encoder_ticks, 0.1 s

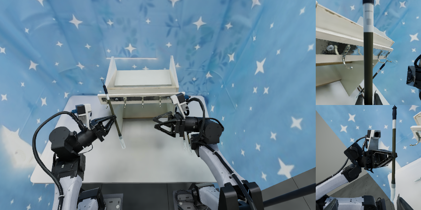R joints 5 64 36 73 -80 80, 203 -44 371, 3 99 12, 82 5 -58, 65. L joints 10 40 35 9 58 -35, 256 132 339, 69 -73 3, -63 -57 54, 11. Camera -120 -27 849, 65 -4 -76, -5 -100 1
2108,2777,2458,2877,1139,2963,65,2167,2507,2446,2149,2702,1645,11

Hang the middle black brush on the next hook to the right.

2108,2776,2462,2873,1138,2977,67,2029,2564,2395,2344,2767,1512,0
